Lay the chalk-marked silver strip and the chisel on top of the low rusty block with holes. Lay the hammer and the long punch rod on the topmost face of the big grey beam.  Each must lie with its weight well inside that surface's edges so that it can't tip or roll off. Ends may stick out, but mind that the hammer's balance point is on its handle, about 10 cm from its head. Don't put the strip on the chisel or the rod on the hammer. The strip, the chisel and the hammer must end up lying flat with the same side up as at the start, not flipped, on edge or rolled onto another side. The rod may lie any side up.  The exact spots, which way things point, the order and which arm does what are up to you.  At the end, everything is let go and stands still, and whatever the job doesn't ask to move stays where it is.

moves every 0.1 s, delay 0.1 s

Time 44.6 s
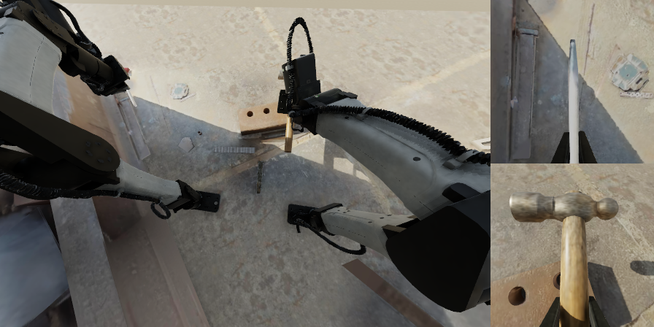C578 R539616327511573567599498485023 L391599338481591536586498551009

R458483530510500501490 L494435471510489507493
R458484530509500501490 L494437469510489507493
R459485529509500501490 L495439467510489507493
R458486529509500501490 L494441465510490506493
R457486528509500501490 L494444464509490506493
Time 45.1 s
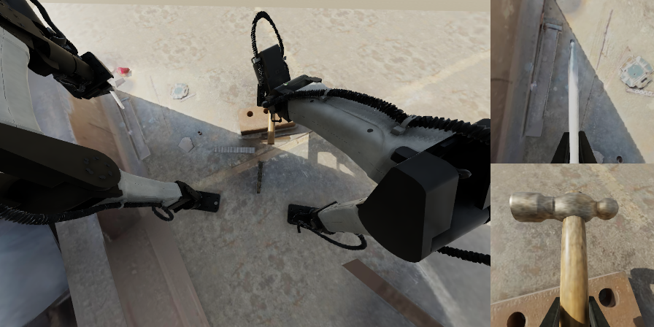C578 R522615335506573568600499493023 L388589328475590535580499560009

R457486527509500501490 L493446464509491506493
R457487527509500502490 L494451463508491505493
R457487527509500502490 L494454462507492505493
R457487527508500502490 L495456462507492505493
R456487527508500502490 L495458462507493505493
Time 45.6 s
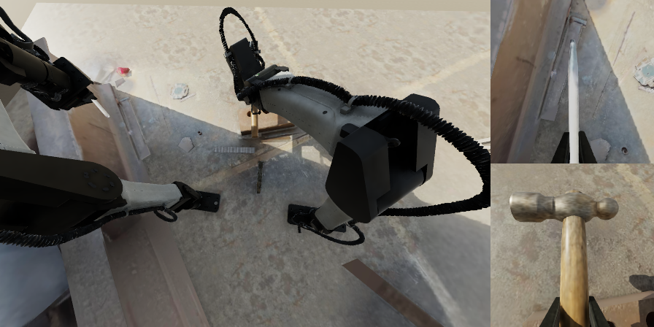C578 R506616342501573569600499500023 L383583315472591531572499570009

R455487526508499501490 L496460462507494505493
R455488524508499501490 L497462463507495505493
R456493523508499501490 L497465463507497505493
R457498522507499501490 L499469464506498504493
R461501521507500501490 L500473466506499504493
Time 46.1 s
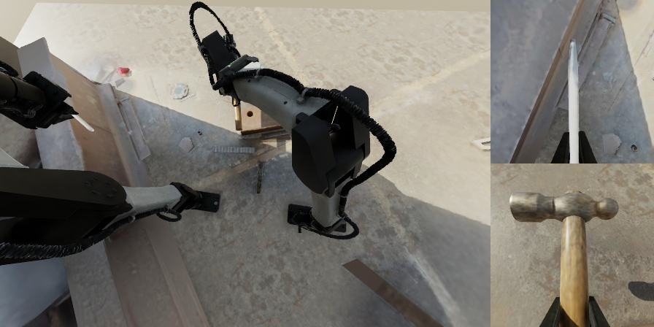C578 R489616350496572569600500507023 L377579301468591527562499578009

R466506519507501501490 L500477464505498504493
R470508517506502501490 L500480461504498503493
R473508516506503501490 L499481460504498503493
R479502515507504502490 L503480470504500504493
R482500513508505503490 L506480476504502504493
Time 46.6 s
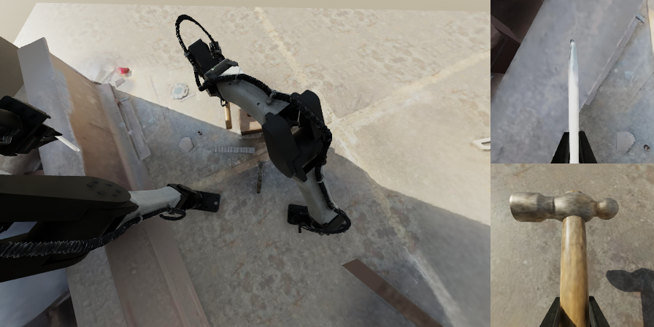C578 R478624354494573568599498510023 L371579285467592523553498585009

R485498512508505503490 L507479481504503505493
R484497513509505503490 L506479482504502505493
R485496513509505503490 L506479483504501505493
R486495512508504503490 L508479487504502505493
R487493511508504503490 L509479490505503505493
